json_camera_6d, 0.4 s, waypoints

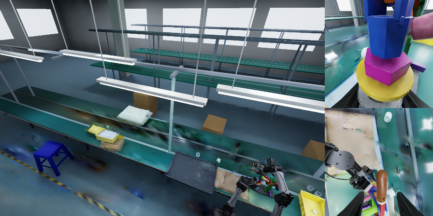R 1026 669 1622, -22 43 88, 50 -72 48, 55. L 1083 870 1748, 97 4 24, 18 53 -83, 60. Camera 1754, 0 -84 -54
{"right": {"position": [1.026, 0.669, 1.622], "rotation": [-0.837, -0.545, 0.057, 0.502, -0.721, 0.478], "gripper": 0.055}, "left": {"position": [1.083, 0.870, 1.748], "rotation": [0.162, -0.845, -0.509, 0.185, 0.533, -0.826], "gripper": 0.060}}

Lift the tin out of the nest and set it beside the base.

{"right": {"position": [1.026, 0.669, 1.622], "rotation": [-0.837, -0.544, 0.058, 0.502, -0.721, 0.478], "gripper": 0.056}, "left": {"position": [1.048, 0.886, 1.719], "rotation": [0.160, -0.836, -0.525, 0.109, 0.544, -0.832], "gripper": 0.019}}
